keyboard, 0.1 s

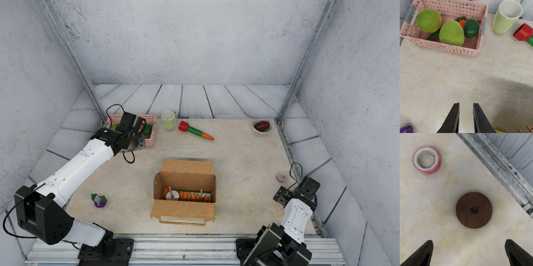R 396 809 315, 29 88 37, 76 3 -65, 85. L -276 637 506, -14 78 61, 97 0 23, 18. Camera 875, 0 75 66, 100 -1 0

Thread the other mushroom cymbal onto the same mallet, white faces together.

L> x1
